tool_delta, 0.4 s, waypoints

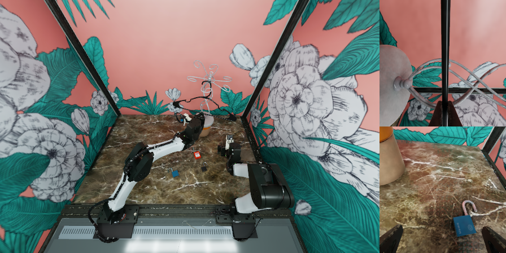R 263 730 436, 11 49 86, 99 -9 -7, 97. L 81 550 558, 30 2 95, 2 -100 2, 6. Camera 799, 1 77 64, 100 -1 0

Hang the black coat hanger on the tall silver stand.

R500500500500500500500 L508494498498498498494
